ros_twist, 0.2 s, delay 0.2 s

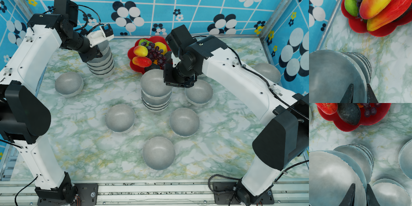R 363 -60 152, 22 27 -94, 0 -96 -28, 16. L 497 216 170, 40 -29 -87, -85 -46 -24, 18. Camera 4 -2 711, 45 0 -89, -1 -100 -1

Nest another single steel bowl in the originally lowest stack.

right_twist: {linear: {x: -0.001, y: 0.000, z: 0.001}, angular: {x: 0.00, y: 0.00, z: 0.00}}
right_gripper: {position: 0.000}
left_twist: {linear: {x: 0.001, y: 0.002, z: 0.002}, angular: {x: 0.00, y: 0.01, z: -0.01}}
left_gripper: {position: 0.000}
